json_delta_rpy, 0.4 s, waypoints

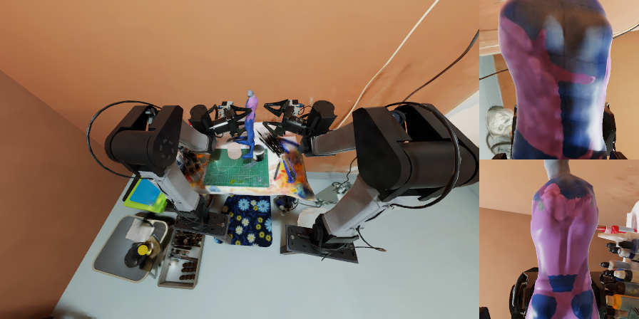R 371 1 219, 36 93 6, 14 1 -99, 87. L 362 66 215, 42 -90 7, -16 0 99, 65. Camera -81 -1 548, 57 17 -80, 17 -98 -9

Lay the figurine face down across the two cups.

{"right": {"position": {"x": 32.9, "y": 59.8, "z": 2.2}, "rotation": {"roll": -0.3, "pitch": 0.4, "yaw": -1.4}, "grip": 0.95}, "left": {"grip": 0.60}}
